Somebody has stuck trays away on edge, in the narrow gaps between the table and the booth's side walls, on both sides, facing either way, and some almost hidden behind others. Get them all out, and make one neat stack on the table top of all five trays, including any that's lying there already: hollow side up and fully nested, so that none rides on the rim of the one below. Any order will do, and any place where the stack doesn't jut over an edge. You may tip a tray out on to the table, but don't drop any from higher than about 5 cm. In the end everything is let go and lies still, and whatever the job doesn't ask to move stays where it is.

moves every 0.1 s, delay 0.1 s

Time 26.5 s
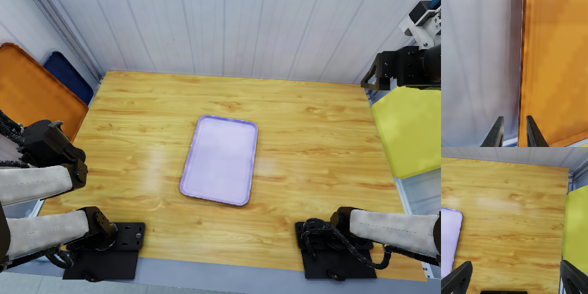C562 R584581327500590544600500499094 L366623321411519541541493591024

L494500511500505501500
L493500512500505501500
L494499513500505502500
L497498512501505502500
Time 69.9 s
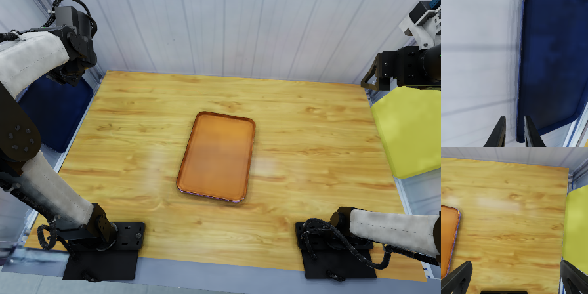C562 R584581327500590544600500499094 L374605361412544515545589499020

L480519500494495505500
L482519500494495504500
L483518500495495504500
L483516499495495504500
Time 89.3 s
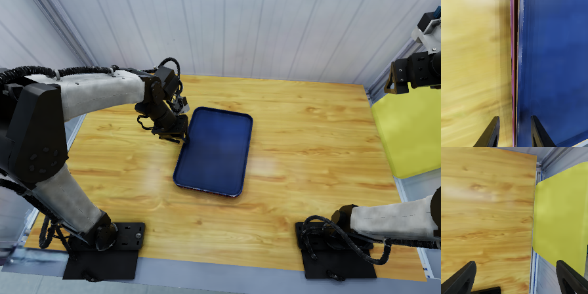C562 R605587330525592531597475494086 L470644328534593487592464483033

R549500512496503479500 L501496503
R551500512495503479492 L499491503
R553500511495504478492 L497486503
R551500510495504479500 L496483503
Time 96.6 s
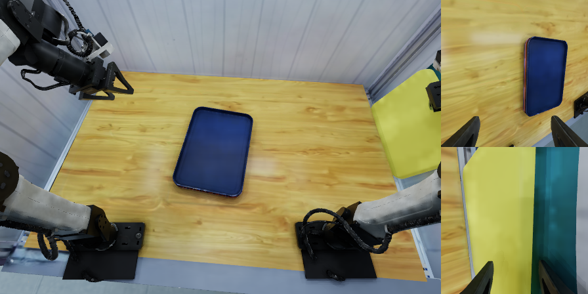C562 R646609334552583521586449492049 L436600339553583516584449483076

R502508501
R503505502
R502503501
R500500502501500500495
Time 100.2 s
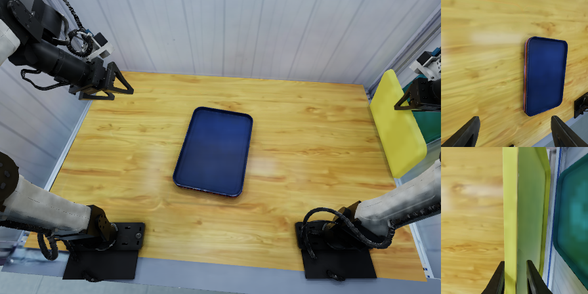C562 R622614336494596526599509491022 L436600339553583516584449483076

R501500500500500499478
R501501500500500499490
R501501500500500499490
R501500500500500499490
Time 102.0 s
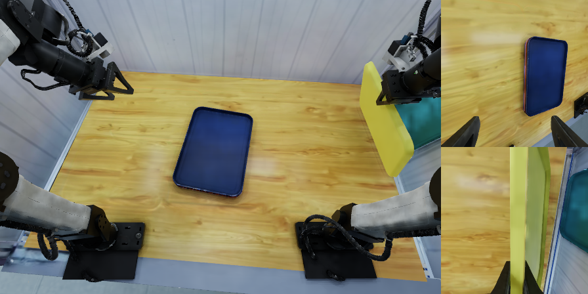C562 R601605333510597523599491496011 L436600339553583516584449483076

R475506502505503477490
R471505502506502477490
R475505503507504476490
R480506502508505477490
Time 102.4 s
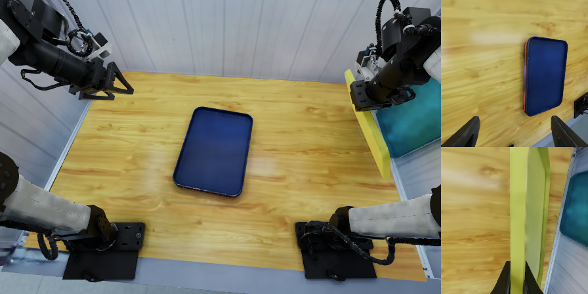C562 R587612332526595520596474501011 L436600339553583516584449483076

R481508502508506476490
R481510501508506476490
R484509502508505477490
R485516502506505477490
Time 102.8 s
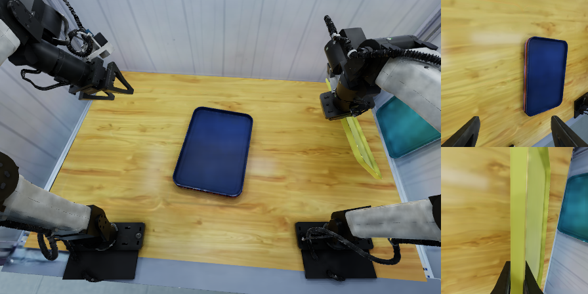C562 R576617331541588522590457502011 L436600339553583516584449483076

R485521501505505476490
R489517501505504478490
R489518500506503477490
R489519499507502476490
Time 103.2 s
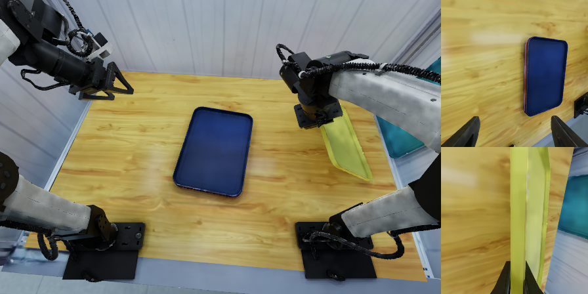C562 R568626331555581520583444501011 L436600339553583516584449483076

R495514498506501479490
R495518497505500478490
R497517498505500478490
R499513498505499480490
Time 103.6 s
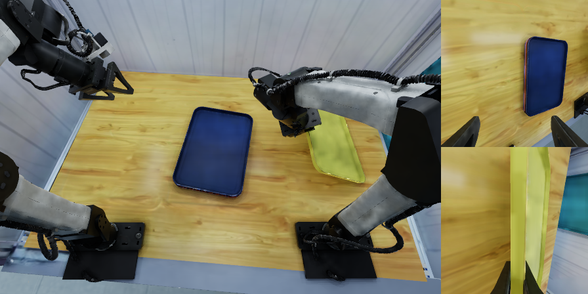C562 R563635331567572520574432499011 L436600339553583516584449483076

R499513497504498481490
R500510497503498484490
R500511497501498485490
R501510496500497486490
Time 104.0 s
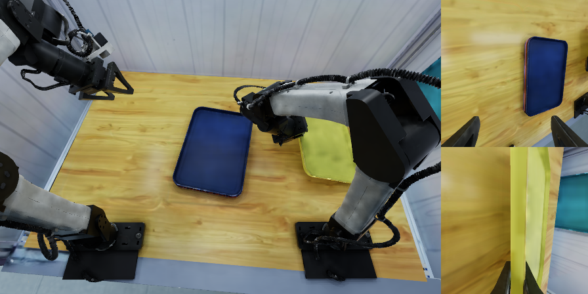C562 R561642331575562522564423497011 L436600339553583516584449483076

R501507496500497489490
R501505496499497491490
R501505496499498492490
R501505497499498492490
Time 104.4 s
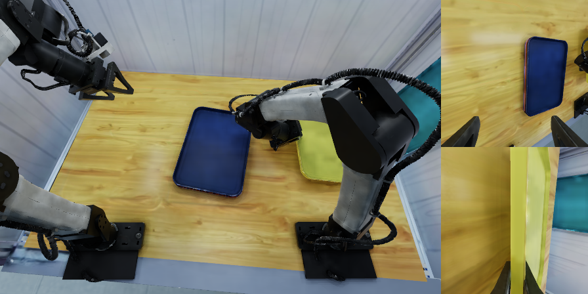C562 R561645331579557523559420497011 L436600339553583516584449483076

R501506497499498493490
R500506497499498494490
R499505497499498494490
R499504496499498495490
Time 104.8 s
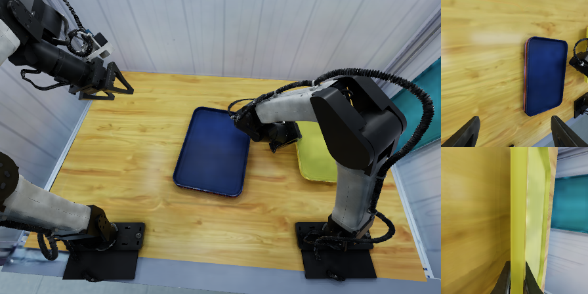C562 R562647331581554523556417498011 L436600339553583516584449483076

R499502497499498496490
R499500497499498497490
R499500497
R499500497
R499500497
R499500497
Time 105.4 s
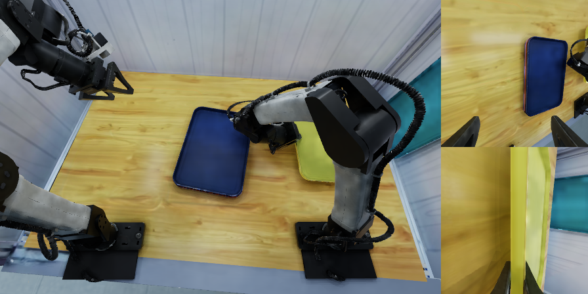C562 R562648331582553523555416498011 L436600339553583516584449483076

R499499497
R500499498
R501498498
R503498498
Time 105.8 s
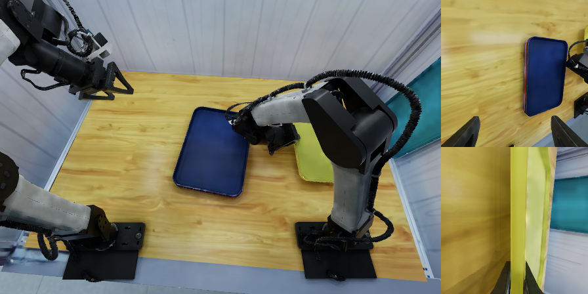C562 R561648330582552524554416498011 L436600339553583516584449483076

R503499498
R502499498
R502500498499500501505
R503501498499500504500
R503503497499500508514
R502505498500500513506
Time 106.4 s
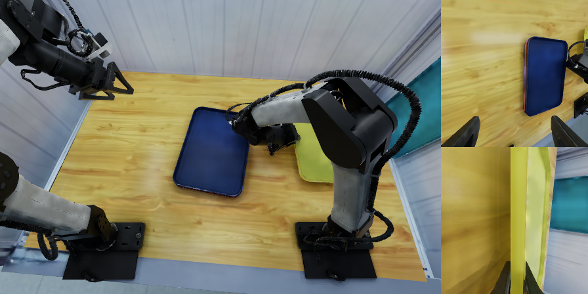C562 R562649329582552523554416501015 L436600339553583516584449483076

R499504500501501518512
R497501505504501521507
R492500507504501518508
R487500507504500514500
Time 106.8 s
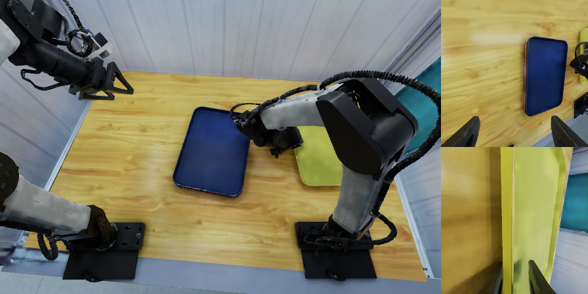C562 R562650327574563522564423502028 L436600339553583516584449483076

R482498508504500510500
R480495508504501508500
R477483508504501508500
R477472507504501507500
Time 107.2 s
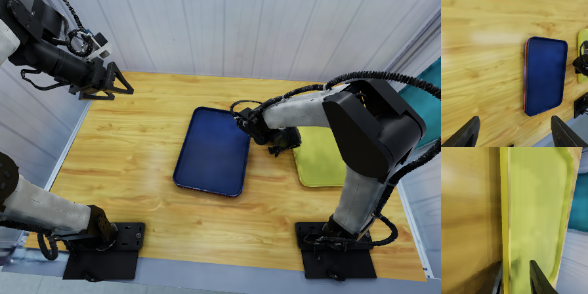C562 R559651328572566522568426502029 L436600339553583516584449483076

R490466504502501508500
R500463501501502510500
R515464501502502516509
R526468503502502522509
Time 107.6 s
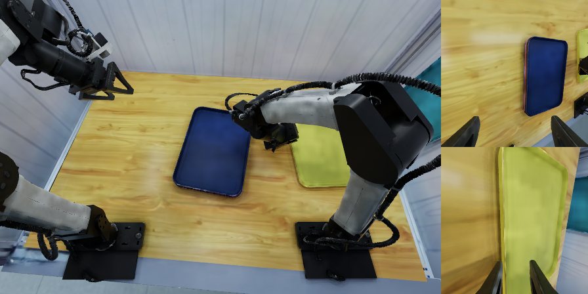C562 R555642329566571524573432501033 L436600339553583516584449483076

R538476503501501526510
R538484504501499528506
R519492509502496522500
R514492512504494523507
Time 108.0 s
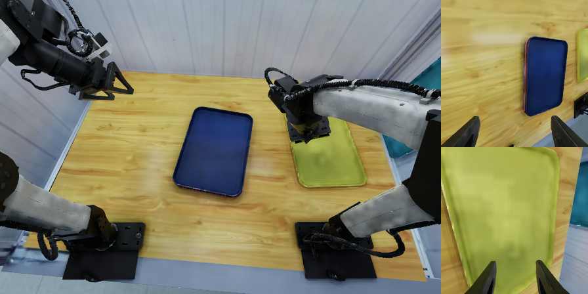C562 R569635326554582518584446495043 L436600339553583516584449483076

R517492514505493526507
R514491513506495522500
R519486515508495523507
R517486516508493525507
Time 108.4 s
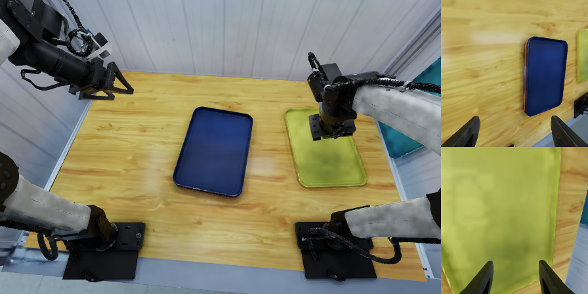C562 R578633325538592514593463496051 L436600339553583516584449483076

R514487516509494522500
R518482517511495523506
R518478520512493525506
R515477522513494520500
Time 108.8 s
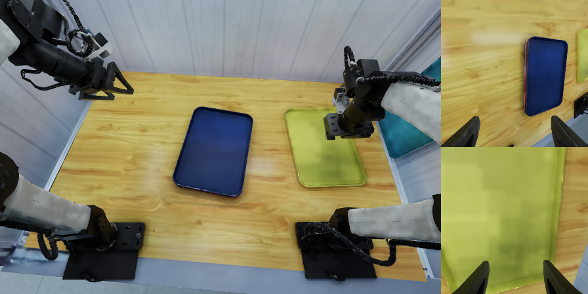C562 R587633324515598512599486494061 L436600339553583516584449483076

R520474523513494520507
R517478520511492522507
R517482517509493520500
R518483515510494518507
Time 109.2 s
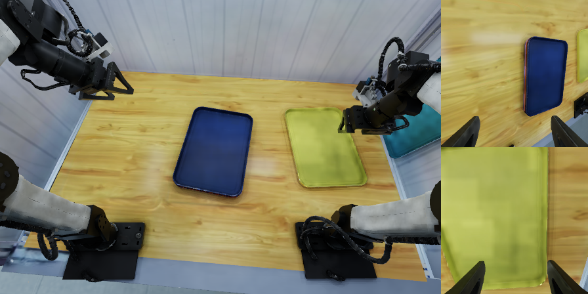C562 R596629326500599516600501492067 L436600339553583516584449483076

R511483513510493517507
R511482514510494516500
R513482514510496513500
R510483513509496511500
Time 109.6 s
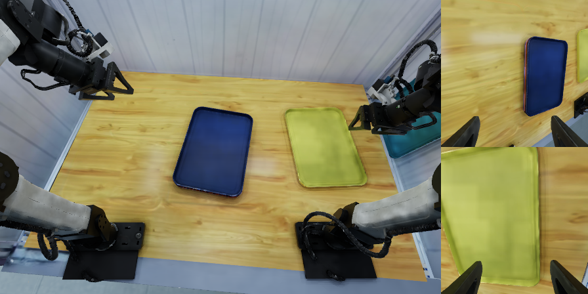C562 R602627327484597517598518493073 L436600339553583516584449483076

R507484512509496510500
R507485512509497509500
R508486511509497508500
R508486511509498507500
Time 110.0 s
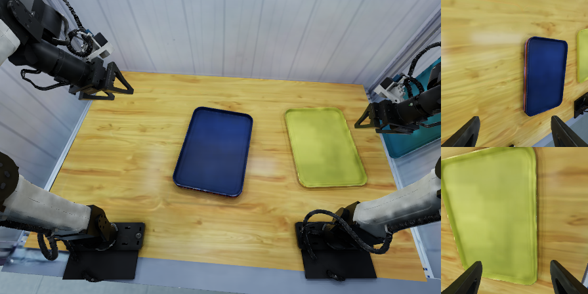C562 R605625327476596516597526494073 L436600339553583516584449483076

R509486512509498507500
R506486512509498506500
R504487512509499504500
R502488511509499503500
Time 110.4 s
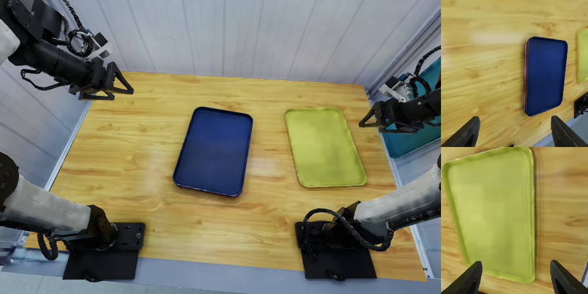C562 R606625327472595516595529494073 L436600339553583516585449483076

R502489511509499502500
R503489511509499502500
R503489511509499502500
R503490510508500501500
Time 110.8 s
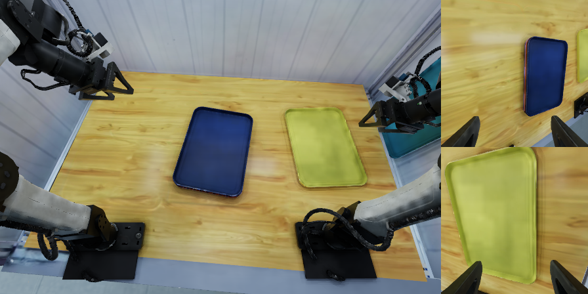C562 R606624328470594518595531496073 L436600339553583516585449483076

R502493508506500501500
R501495506504500500500
R502496505503500499500
R503498503503500498500
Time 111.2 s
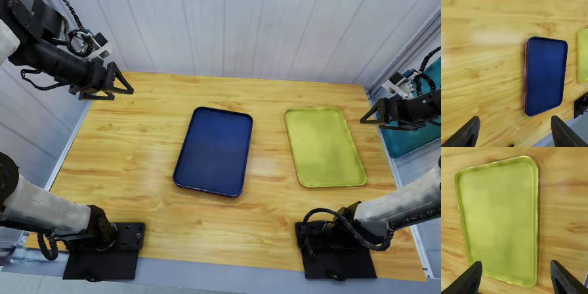C562 R606622329468592522594533497073 L436600339553583516585449483076

R503499502
R503499501
hold
hold
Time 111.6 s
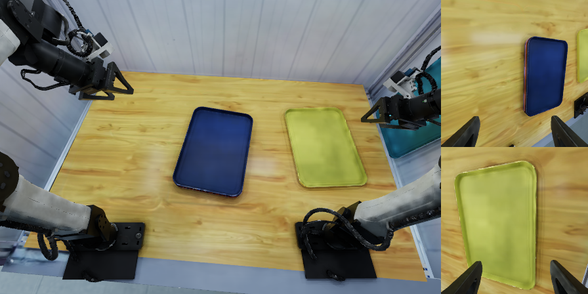C562 R607622330469592523595532498073 L436600339553583516585449483076

hold
hold
R499500498
R499500498
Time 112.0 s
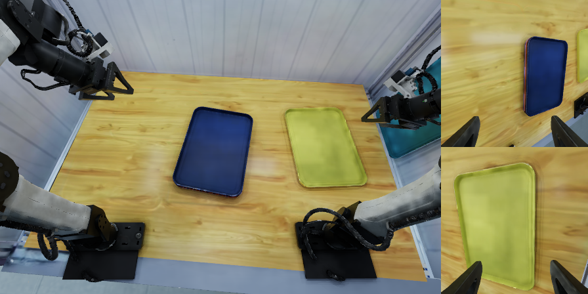C562 R607622330470592524595532498073 L436600339553583516585449483076

R499501498
R499502498
R499503498
R499503498
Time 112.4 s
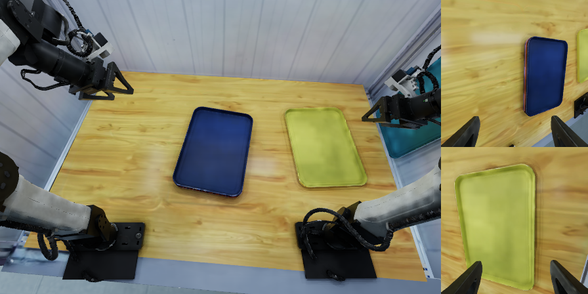C562 R607622330470592524595532498073 L436600339553583516585449483076

R499502499
hold
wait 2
R501506500497499500496
R502511499496498500500
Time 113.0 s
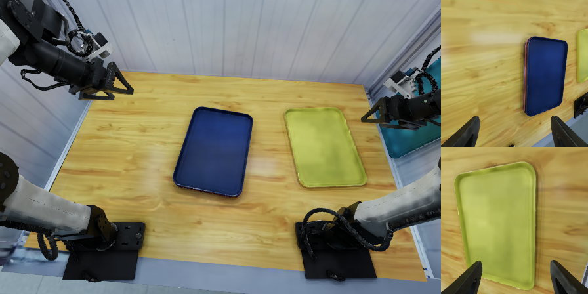C562 R607622330470592524595532498072 L436600339553583516585449483076

R504523498492496500483
R506534498488495500485
R507544497485494500477
R508546497484493500484
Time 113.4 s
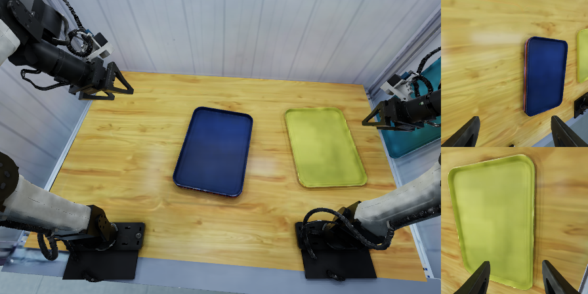C562 R608628329468593516594533498048 L436600339553583516585449483076

R507542498486492499480
R506537499487492498487
R505526501491493498494
R503521503493495498500
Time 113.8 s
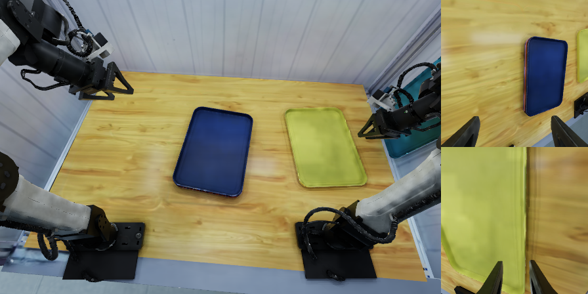C562 R610639327467594503594533499029 L436600339553583516585449483076

R502519504495496498500
R501516504496496498500
R499517503496497499500
R497517501496497500500
